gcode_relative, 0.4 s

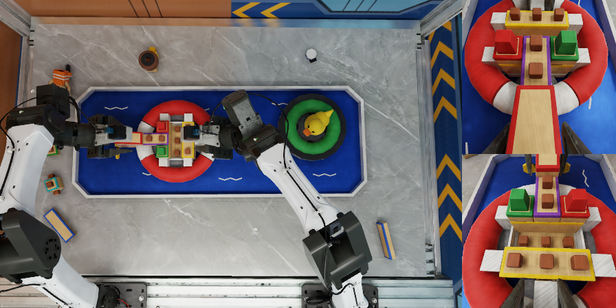R 411 69 60, -2 77 -63, 100 2 -1, 32. L 411 255 61, 1 -70 -72, -100 -2 1, 53. Camera 301 -10 860, 10 -1 -100, 1 -100 1

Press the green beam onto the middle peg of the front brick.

T1 G91 G1 X-16.6 Y8.5 Z36.6 A-8.6 B-0.8 C-1.1 S56.4
T2 G91 G1 X-0.1 Y36.7 Z35.1 A1.8 B0.8 C3.0 S53.3
